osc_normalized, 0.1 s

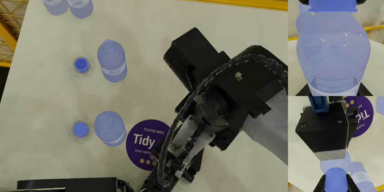R 212 -113 152, 0 0 -100, 56 83 0, 30. L 208 -112 49, 88 -47 -5, -48 -88 0, 58. Camera 92 -22 701, 29 4 -96, 13 -99 0

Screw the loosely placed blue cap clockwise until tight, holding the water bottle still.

[0.000, 0.000, 0.000, -0.004, -0.001, -0.246, 0.43, 0.000, 0.000, 0.000, 0.000, 0.000, 0.000, 0.63]
